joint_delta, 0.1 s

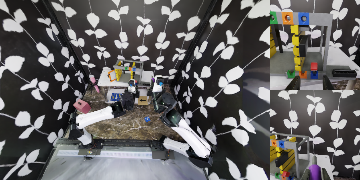R joints 48 57 77 -8 42 -8, 275 -171 518, 99 10 14, 10 -100 0, 18. L joints -66 95 89 9 -56 0, 323 -53 423, 99 -16 2, -16 -99 5, 33. Camera -125 -57 908, 64 0 -77, 2 -100 2

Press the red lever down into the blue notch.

R500500500500500500482 L509516496504509509499
